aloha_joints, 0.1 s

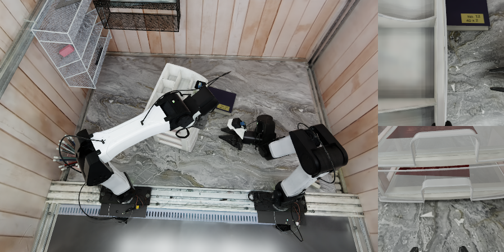R joints 18 96 20 46 -51 -25, 262 -81 60, 27 91 -31, 96 -29 -1, 32. L joints -56 88 87 -62 -21 -35, 251 39 224, 53 -15 -83, -28 -96 -1, 5. Camera -166 42 934, 47 2 -88, 4 -100 0
[-0.976, 1.533, 1.516, -1.089, -0.362, -0.614, 0.05, 0.314, 1.676, 0.349, 0.794, -0.898, -0.436, 0.34]

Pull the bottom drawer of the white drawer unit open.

[-0.978, 1.573, 1.584, -1.161, -0.341, -0.629, 0.00, 0.314, 1.676, 0.349, 0.794, -0.898, -0.436, 0.33]
